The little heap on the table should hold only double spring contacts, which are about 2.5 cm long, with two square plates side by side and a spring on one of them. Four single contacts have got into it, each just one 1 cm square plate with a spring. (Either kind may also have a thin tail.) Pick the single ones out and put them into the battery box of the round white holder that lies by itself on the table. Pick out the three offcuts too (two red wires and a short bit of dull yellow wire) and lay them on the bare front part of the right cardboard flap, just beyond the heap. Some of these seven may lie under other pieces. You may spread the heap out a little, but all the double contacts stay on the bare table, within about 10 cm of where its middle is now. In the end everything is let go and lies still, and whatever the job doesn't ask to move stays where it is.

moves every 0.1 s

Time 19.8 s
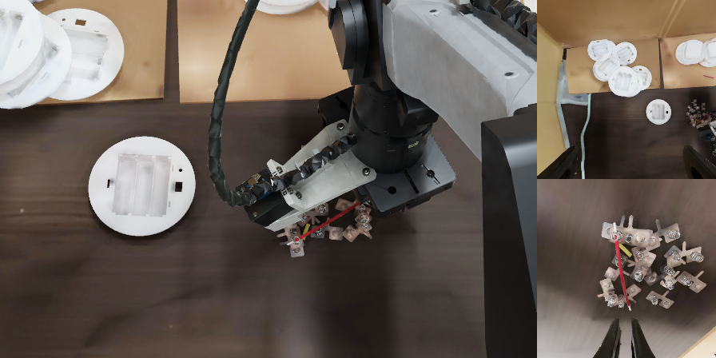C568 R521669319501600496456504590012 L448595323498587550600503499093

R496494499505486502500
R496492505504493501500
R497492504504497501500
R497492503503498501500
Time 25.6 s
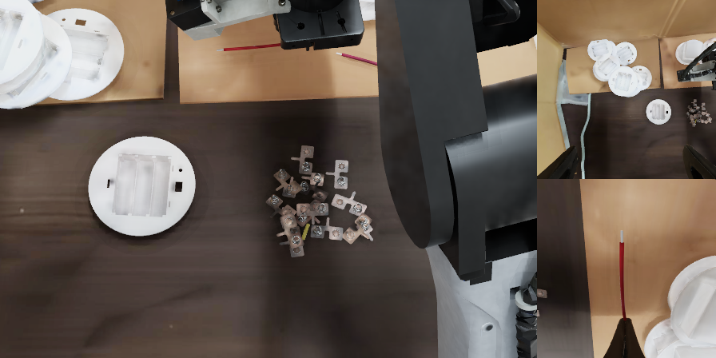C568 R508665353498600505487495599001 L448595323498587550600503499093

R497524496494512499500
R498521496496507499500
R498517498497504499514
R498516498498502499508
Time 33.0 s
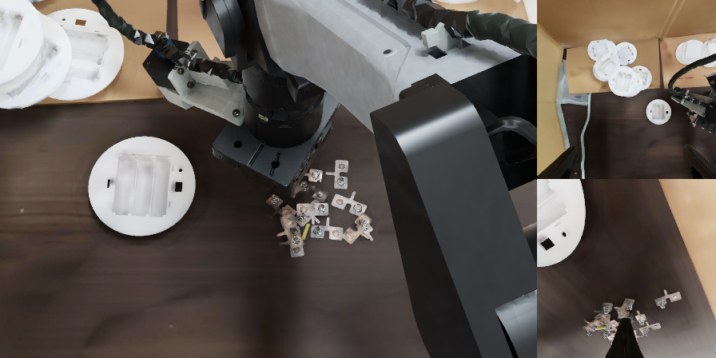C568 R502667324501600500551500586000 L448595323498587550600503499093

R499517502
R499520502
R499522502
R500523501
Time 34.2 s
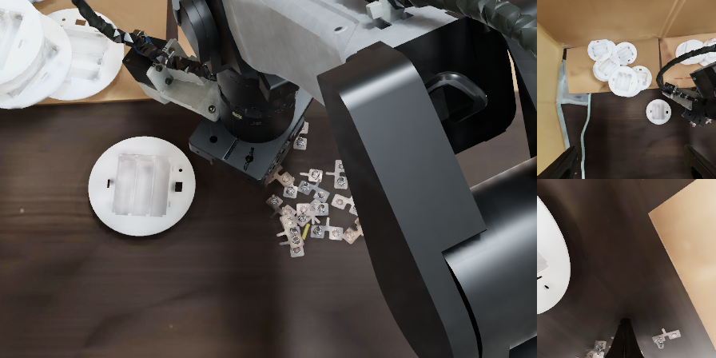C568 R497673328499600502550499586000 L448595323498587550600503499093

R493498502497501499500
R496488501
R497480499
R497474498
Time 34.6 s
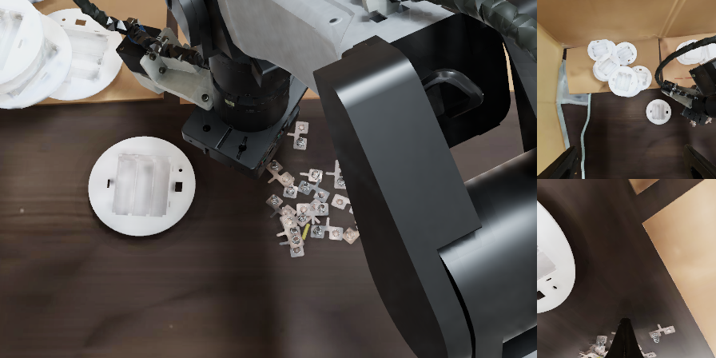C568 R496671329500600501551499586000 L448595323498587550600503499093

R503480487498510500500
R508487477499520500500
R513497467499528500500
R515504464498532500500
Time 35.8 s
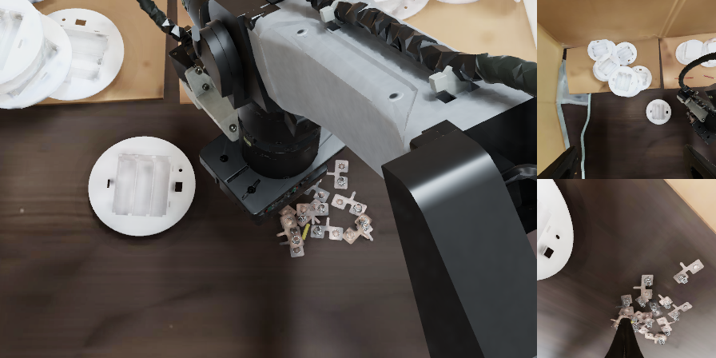C568 R501667318501600499578500563000 L448595323498587550600503499093

R498500502
R499500502
R499500502
hold
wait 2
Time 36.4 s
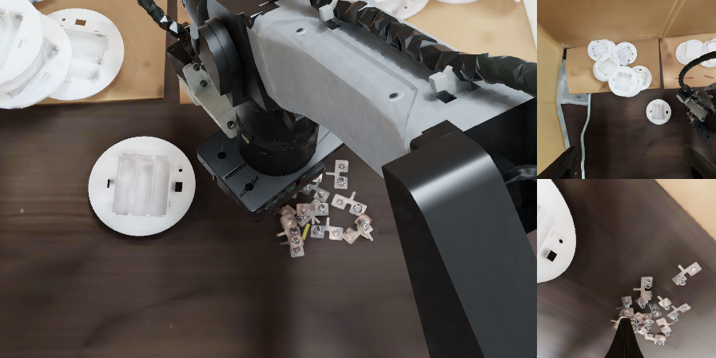C568 R501666318500600500578500563000 L448595323498587550600503499093

hold
hold
hold
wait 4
R501507499
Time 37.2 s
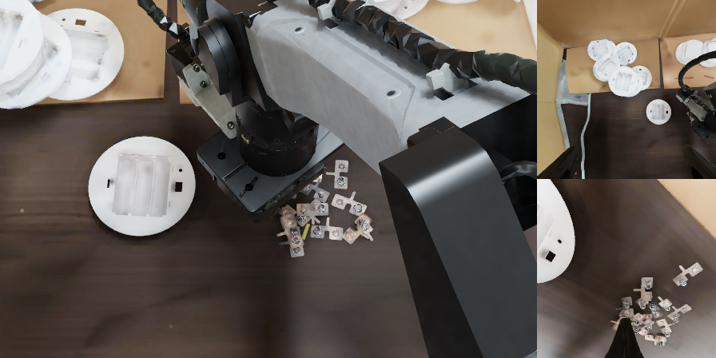C568 R501667318500600500578500563000 L448595323498587550600503499093

R502513498
R502518497
R503522495
R503520495
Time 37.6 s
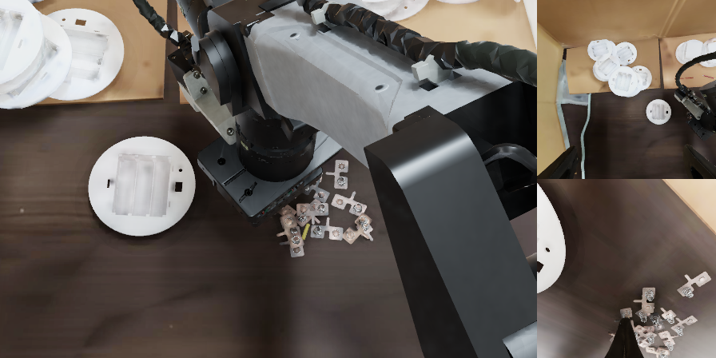C568 R500670319500600500578500563000 L448595323498587550600503499093

R503517496
R503511496
R503508495
R502508494
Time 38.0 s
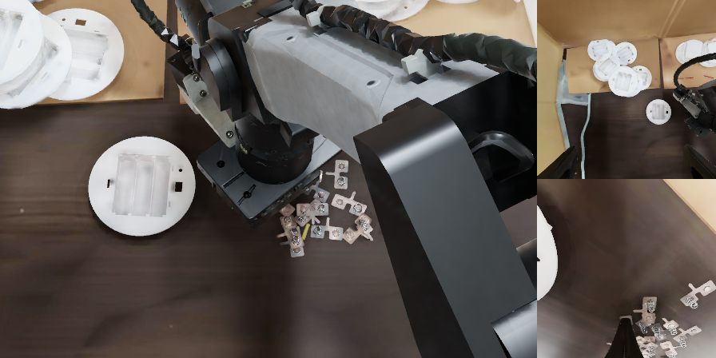C568 R500672319499600501578500563000 L448595323498587550600503499093

R502508493
R498508492
R495508491
R490508491
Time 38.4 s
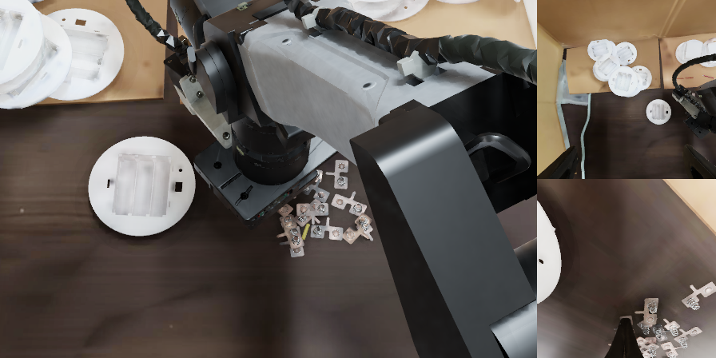C568 R499672319500600502577499564000 L448595323498587550600503499093

R487507491
R487507492497501499500
R488507493497501499500
R492507494497501499500
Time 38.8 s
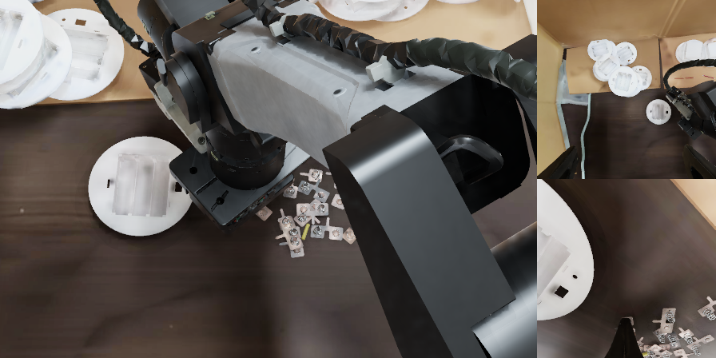C568 R495672319500600503576499565000 L448595323498587550600503499093

R495507493497502499500
R498501493497502499500
R499496494497501499500
R500485494497501499500
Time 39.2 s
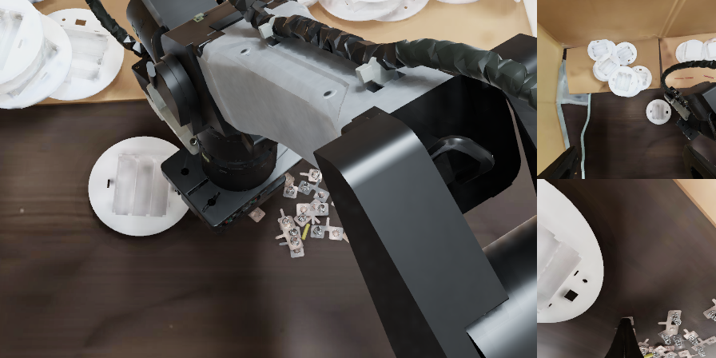C568 R493672318500600502577499564000 L448595323498587550600503499093

R501473494497501499500
R513476488498511499500
R525483479499521500500
R536490471499529500500
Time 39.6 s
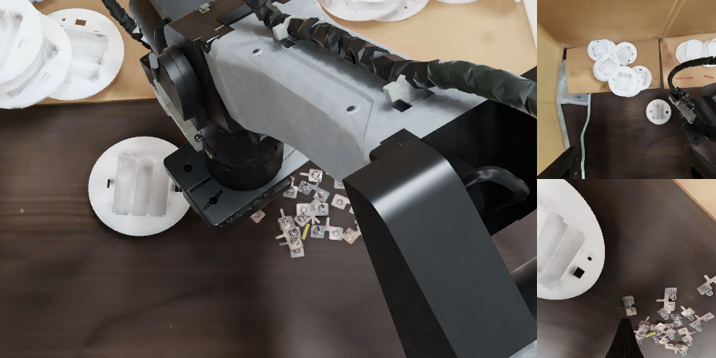C568 R496668315500600501582500557000 L448595323498587550600503499093

R542495468498534499500
R529496480499526499500
R515496490500516500500
R505496496501508500500
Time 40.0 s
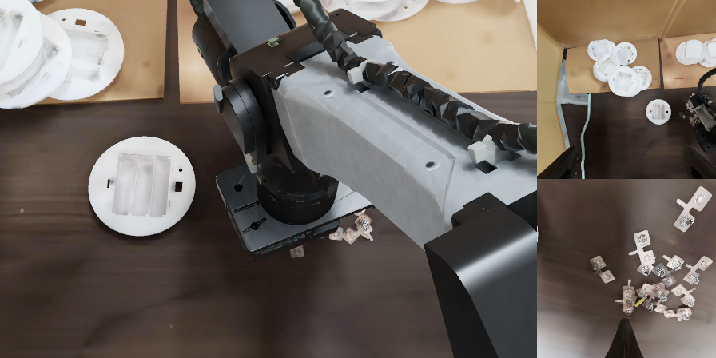C568 R504668309501600499593500537000 L448595323498587550600503499093

R504497497500505500500
R504497497501503500500
R504496498
R504496498
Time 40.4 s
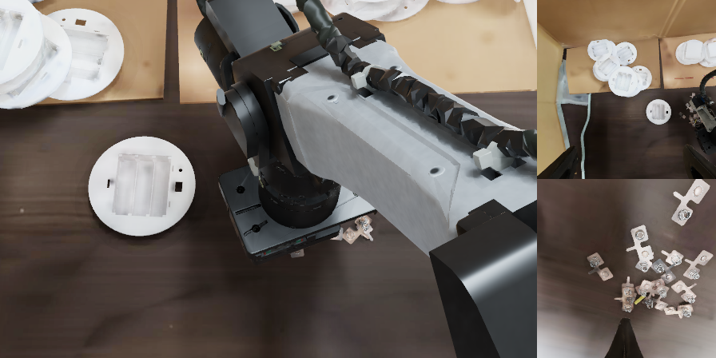C568 R504668309500600499594500535000 L448595323498587550600503499093

R503497500
R502499499
R502501498
R501501498
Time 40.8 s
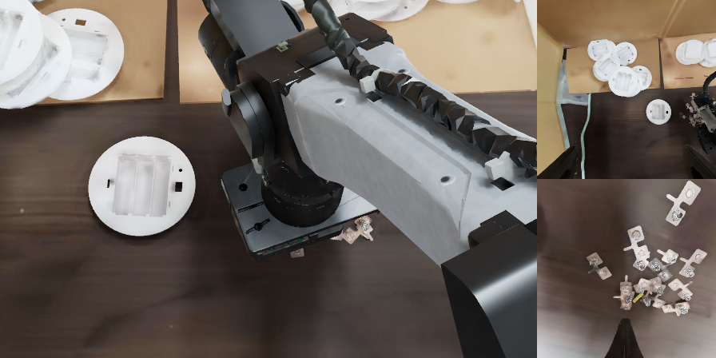C568 R505667309500600500594500534000 L448595323498587550600503499093

hold
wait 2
R501500493499508500500
R501500487499516500500
R501506488500514500500
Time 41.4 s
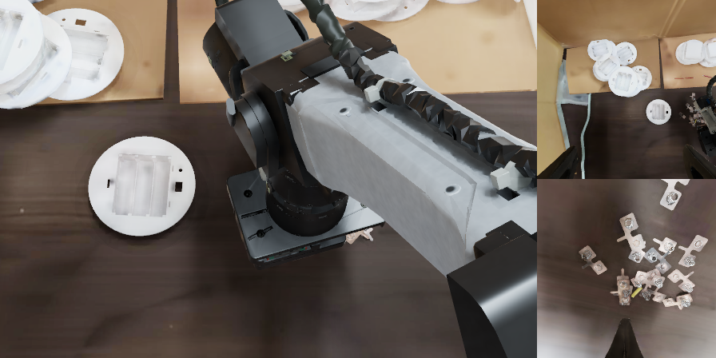C568 R506667306500600499597500526000 L448595323498587550600503499093

R500512493500510500500
R498517499501505500500
R495519504
R494518505
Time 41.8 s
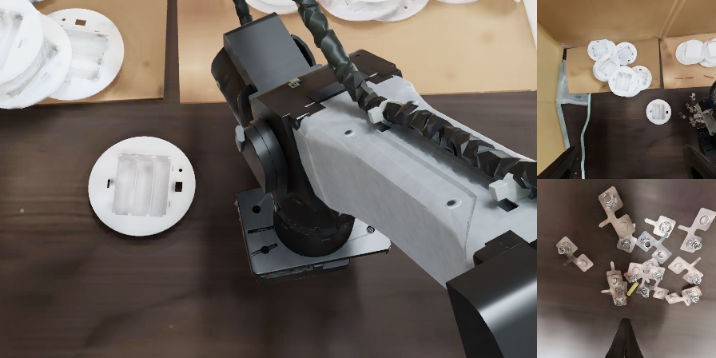C568 R507671304501600498598499519000 L448595323498587550600503499093

R494516505
R495511505
R495507505
R495505503
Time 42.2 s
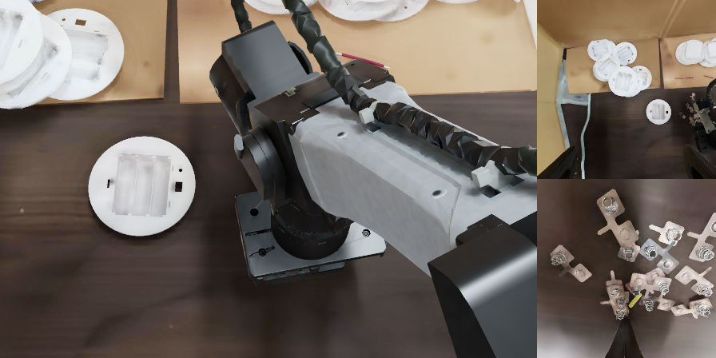C568 R506673305500600500598500519000 L448595323498587550600503499093

R495505501
R493505497
R491505494
R489505491
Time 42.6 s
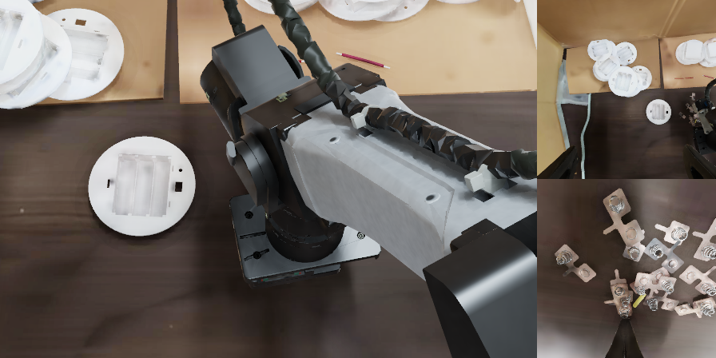C568 R505673304501600501598499519000 L448595323498587550600503499093

R487505489
R487505487
R488505487
R490505488
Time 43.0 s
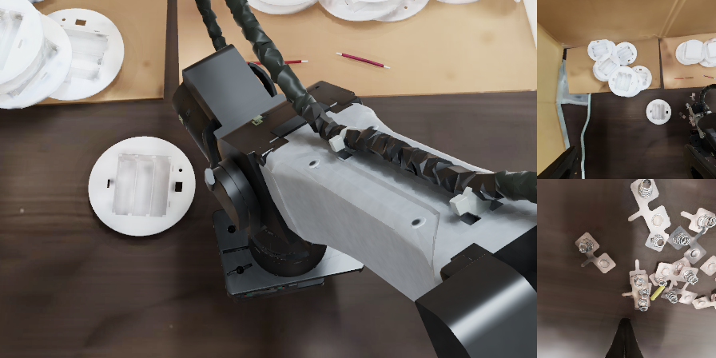C568 R502673302502600502598498520000 L448595323498587550600503499093

R492505489497500502500
R494500491497500502500
R495495492497499501500
R496483493
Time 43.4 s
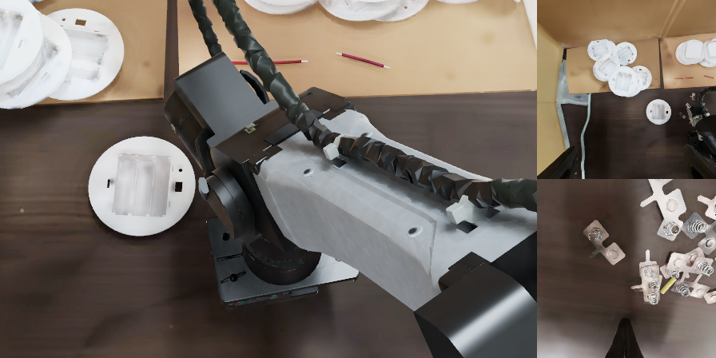C568 R502673300501600500598499519000 L448595323498587550600503499093

R496471496
R510474511
R524483524
R539496529
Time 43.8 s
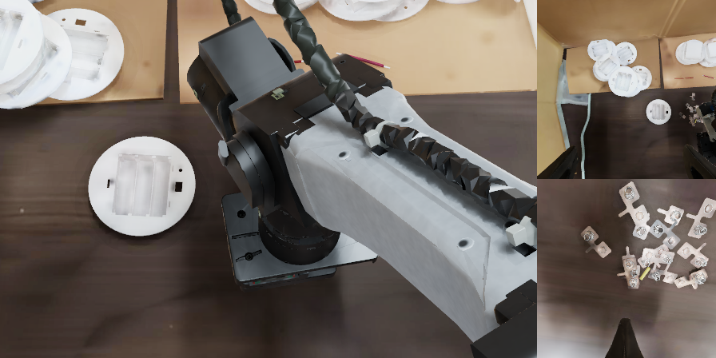C568 R504667302500600500598500517000 L448595323498587550600503499093

R543500531499496500500
R525501523500493500500
R509501514500492500500
R498500508501492500500
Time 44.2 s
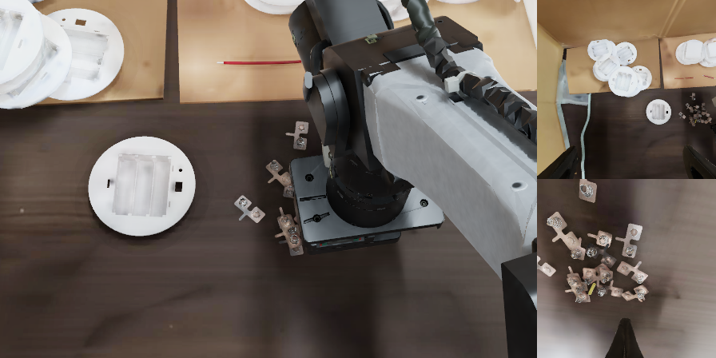C568 R516667308500600499599500515000 L448595323498587550600503499093

R496500507501494500500
R496500507501496500500
R496499507501497500500
R497499506
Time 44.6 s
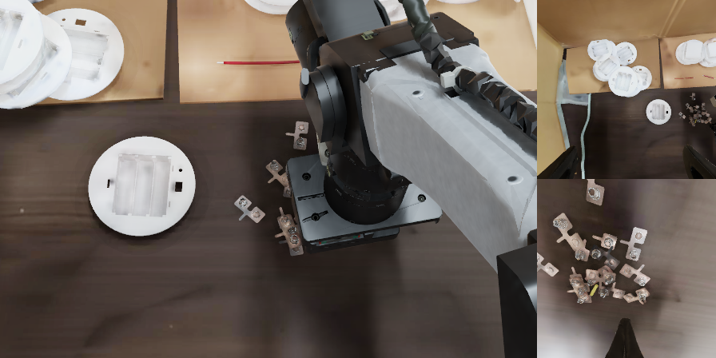C568 R516667309500600499598500518000 L448595323498587550600503499093

R498499505
R499500503
hold
hold
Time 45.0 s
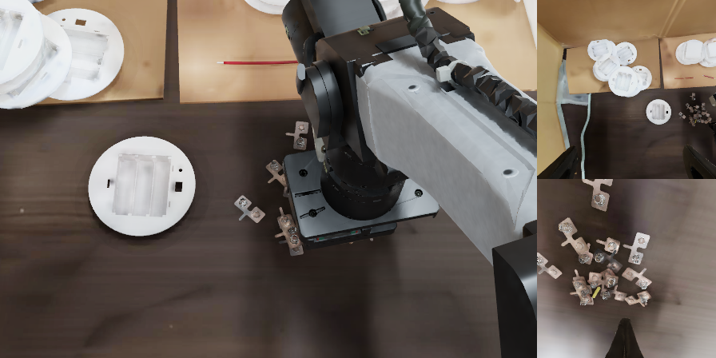C568 R515667310500600499598500520000 L448595323498587550600503499093

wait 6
R503500501
R506500502
R506506502
R504513501
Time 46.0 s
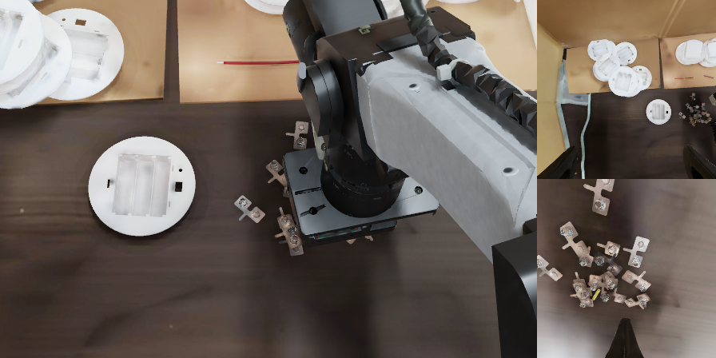C568 R515667311500600500598500520000 L448595323498587550600503499093

R504518500
R504521498
R504520496
R504517496
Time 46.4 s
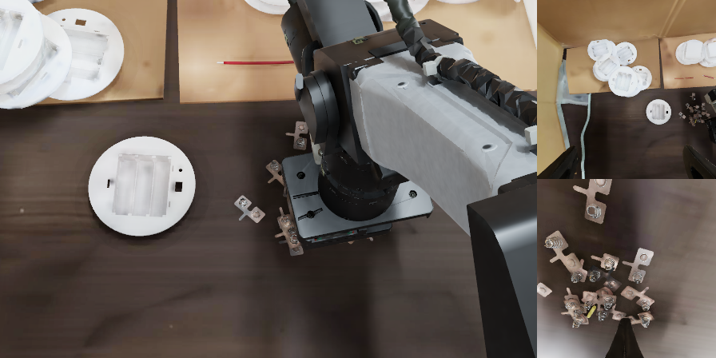C568 R515672312500600500598500520000 L448595323498587550600503499093

R504511496
R505508495
R505507493
R506507491
R506507487
R507507483
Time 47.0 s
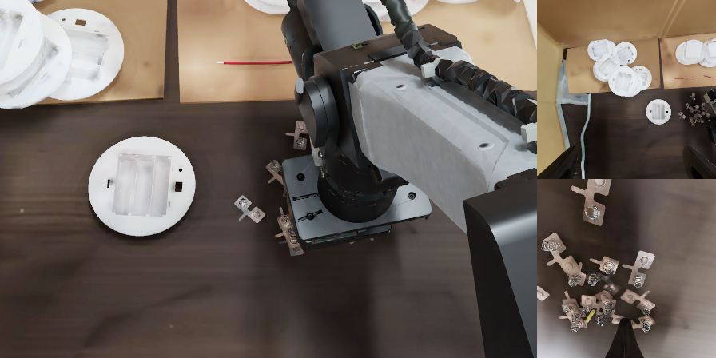C568 R515672312500600501598500520000 L448595323498587550600503499093

R508508479
R508508476497500499500
R509508472495500499500
R509508470494500499500
